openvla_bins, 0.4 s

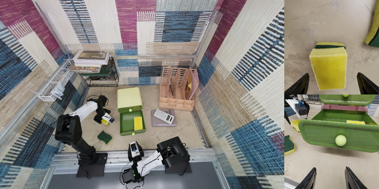R -63 358 730, -31 -54 79, 95 -26 19, 46. L -331 214 890, -6 64 76, -48 65 -59, 84. Camera 893, 0 -64 -77

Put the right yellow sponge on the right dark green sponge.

128 128 128 128 128 128 129 157 127 84 130 159 163 236
